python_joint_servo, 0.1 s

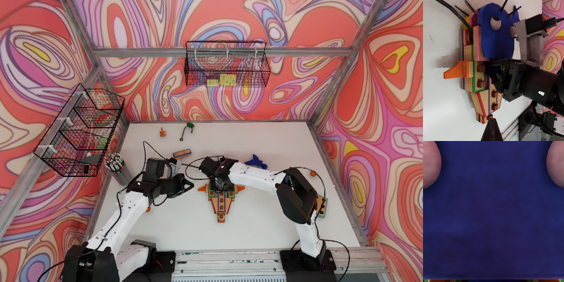R joints 52 120 90 -52 13 55, 292 15 47, 27 -2 -96, -7 -100 0, 31. L joints -12 64 40 -29 40 -33, 248 143 154, 32 -73 -61, -2 -64 77, 0. Camera -116 69 891, 63 -1 -78, -1 -100 0
right.servo_j([0.914, 2.093, 1.577, -0.902, 0.235, 0.967])
right.gripper.move(0.031)
left.servo_j([-0.202, 1.113, 0.700, -0.509, 0.704, -0.579])
left.gripper.move(0.000)

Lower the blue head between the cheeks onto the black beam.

right.servo_j([0.913, 2.094, 1.582, -0.898, 0.231, 0.966])
right.gripper.move(0.046)
